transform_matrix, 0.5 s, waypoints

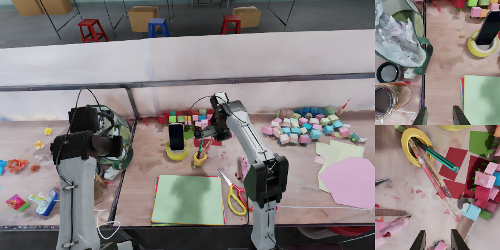R 447 -113 200, 32 5 -95, 91 26 32, 29. L 303 277 332, 58 2 -82, 0 -100 -2, 30. Camera -78 12 860, 67 1 -74, -1 -100 -2
right matrix: -0.260 0.912 0.317 0.447 0.965 0.258 0.049 -0.113 -0.037 0.319 -0.947 0.200; gripper: 0.029
left matrix: 0.816 0.003 0.577 0.303 -0.010 -1.000 0.019 0.277 0.577 -0.022 -0.816 0.332; gripper: 0.030

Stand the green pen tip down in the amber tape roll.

right matrix: -0.254 0.912 0.321 0.441 0.967 0.239 0.087 -0.110 0.003 0.333 -0.943 0.206; gripper: 0.030
left matrix: 0.817 0.004 0.577 0.302 -0.009 -1.000 0.019 0.277 0.577 -0.021 -0.816 0.332
